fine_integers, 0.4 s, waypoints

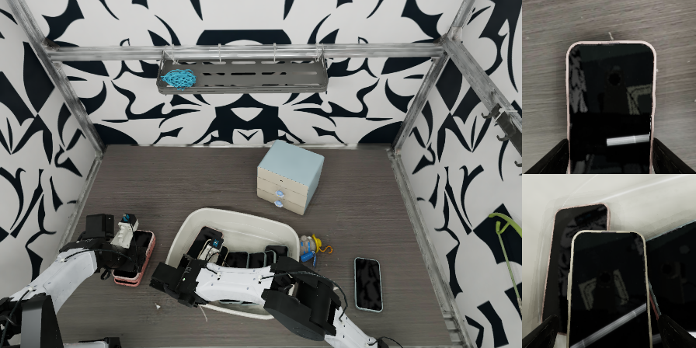R 243 109 46, 60 -1 -80, -34 -91 -25, 89. L 280 330 47, 37 -2 -93, -14 -99 -3, 75. Camera -95 -42 910, 62 -1 -78, -1 -100 0
24332,10906,4645,-27948,6192,-9325,8928,28041,33025,4666,-30713,2264,-5839,7468

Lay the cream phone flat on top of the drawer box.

24332,10805,3892,-28188,6137,-9347,9060,28040,33025,4665,-30714,2264,-5838,3381
